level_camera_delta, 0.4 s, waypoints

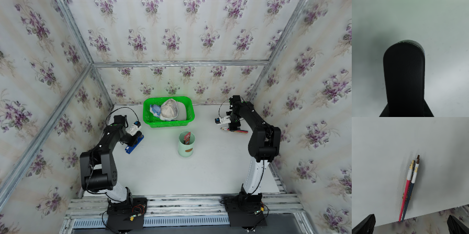R 383 779 584, 15 96 24, -2 -24 97, 88. L -257 798 461, 20 93 31, 88 -3 -48, 27. Camera 888, 1 77 64, 100 -1 0

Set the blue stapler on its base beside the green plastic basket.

R500500500 L451522583501464504490
